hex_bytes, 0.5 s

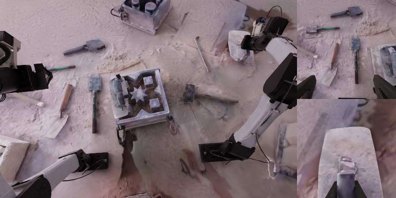R 524 707 521, 10 80 59, 99 -1 -15, 26. L -348 425 194, -4 87 49, 99 -1 10, 92. Camera 773, 0 96 28, 100 0 0

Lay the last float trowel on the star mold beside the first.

7F96586028328317CBFFF800800800800800800000
